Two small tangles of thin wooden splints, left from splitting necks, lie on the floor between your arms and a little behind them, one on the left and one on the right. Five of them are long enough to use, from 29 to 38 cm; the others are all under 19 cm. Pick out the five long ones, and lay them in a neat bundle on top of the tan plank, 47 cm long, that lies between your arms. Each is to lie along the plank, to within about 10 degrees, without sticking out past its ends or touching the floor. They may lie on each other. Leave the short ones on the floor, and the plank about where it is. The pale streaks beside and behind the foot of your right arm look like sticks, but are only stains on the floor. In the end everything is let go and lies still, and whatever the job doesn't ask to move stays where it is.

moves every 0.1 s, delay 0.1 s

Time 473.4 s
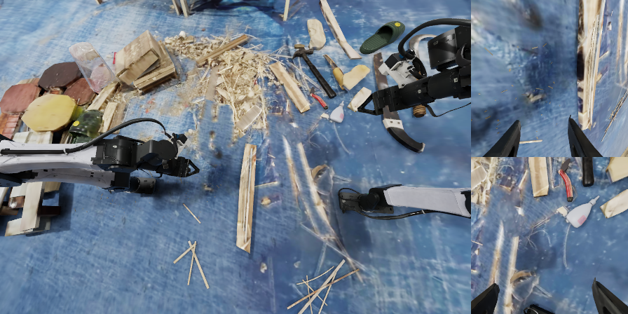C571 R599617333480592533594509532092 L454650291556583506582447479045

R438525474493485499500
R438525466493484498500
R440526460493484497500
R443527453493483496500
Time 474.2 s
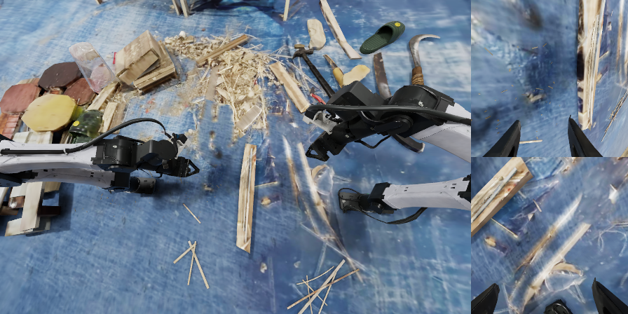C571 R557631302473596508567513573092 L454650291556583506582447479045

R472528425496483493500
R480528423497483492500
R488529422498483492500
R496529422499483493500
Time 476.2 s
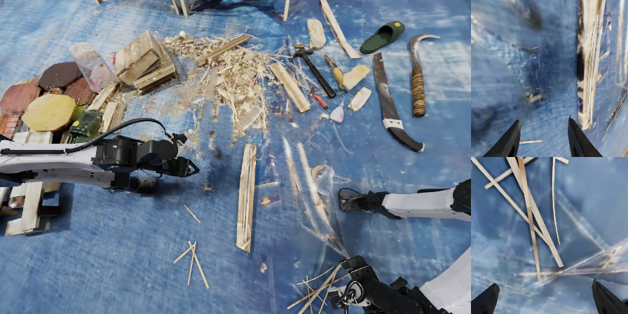C571 R587663201502600497467504594092 L454650291556583506582447479045

R519512497505496501500
R514511498504498501500
R508509501503499501500
R503507503503501501500
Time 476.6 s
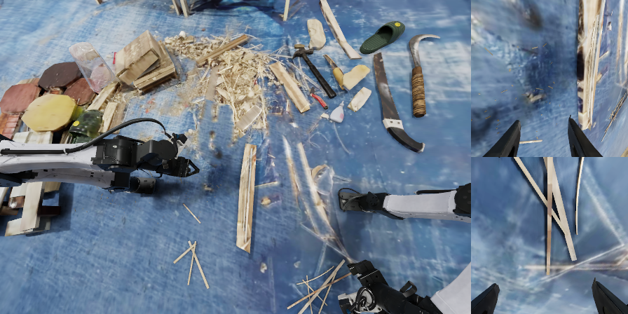C571 R594665199502600499461502592092 L454650291556583506582447479045

R501506503503501501500
R500506503503501501500
R500506503
R500505503
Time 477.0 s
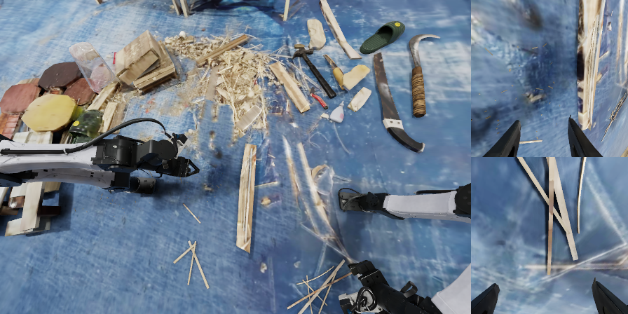C571 R594666199502600499461501592092 L454650291556583506582447479045

R500504503
R500503502
R500502501
hold
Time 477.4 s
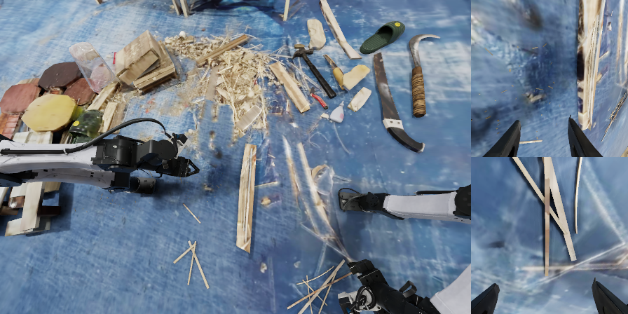C571 R594667200501600501462499592092 L454650291556583506582447479045

hold
hold
R500507500499500500466
R500514500500500500466
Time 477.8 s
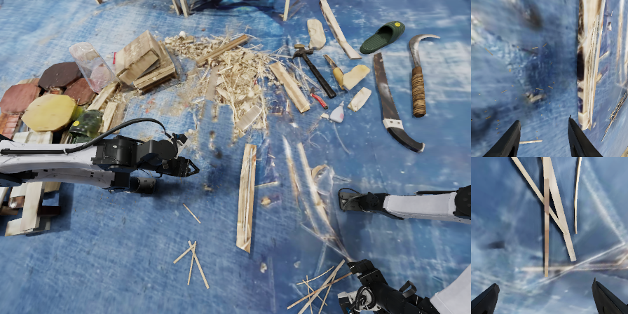C571 R594667199501600501462499592083 L454650291556583506582447479045

R500518502501500500460
R500519502501500500469
R500513502500500500482
R500511502500500499490
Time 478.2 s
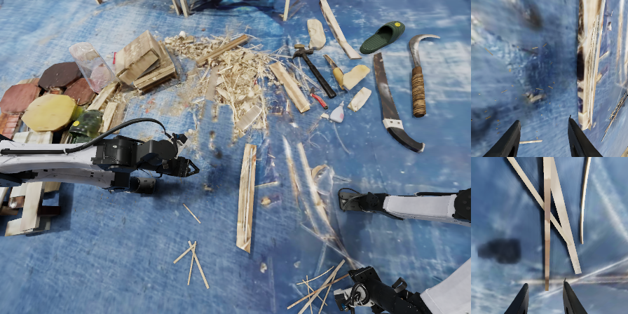C571 R594673200501600501462499592030 L454650291556583506582447479045

R500510501500500499493
R500511501
R500510502
R500506501
